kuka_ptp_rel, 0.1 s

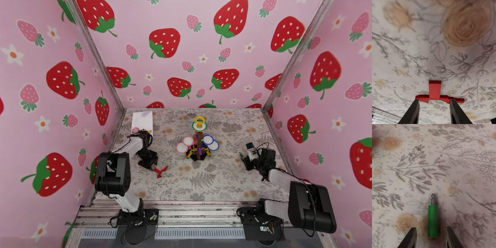R joints -8 73 20 4 -18 -21, 298 -300 36, 67 20 -71, 31 -95 2, 36. L joints -2 96 59 -60 13 -62, 247 258 43, -13 -22 -97, 87 -50 0, 39. Camera -118 62 886, 63 0 -78, -1 -100 -1

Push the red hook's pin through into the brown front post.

R: GRIP(36.4)
L: PTP_REL {A1 -0.22, A2 0.26, A3 -0.47, A4 0.64, A5 0.04, A6 -0.03}
L: GRIP(38.8)
